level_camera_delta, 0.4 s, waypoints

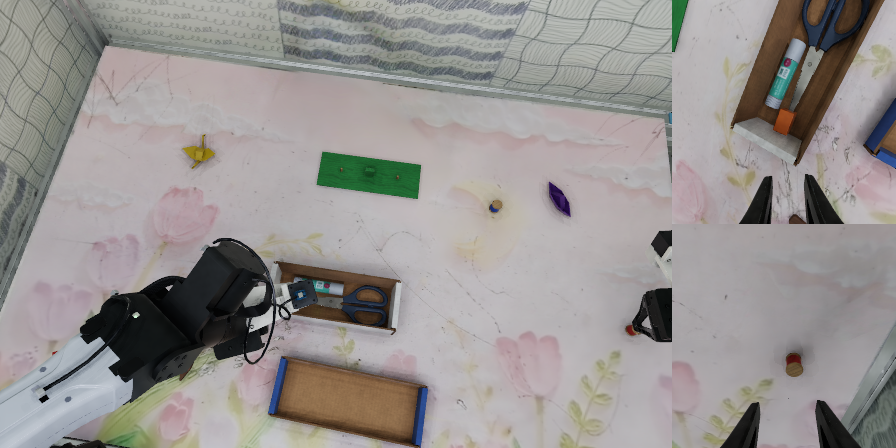R 475 693 108, -1 100 0, 100 1 3, 41. L -105 672 130, 29 91 31, 28 24 -93, 24. Camera 767, 1 94 35, 100 -1 0

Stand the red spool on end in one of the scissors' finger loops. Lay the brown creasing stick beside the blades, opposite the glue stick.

R500500500500500500501 L417521454483423487499
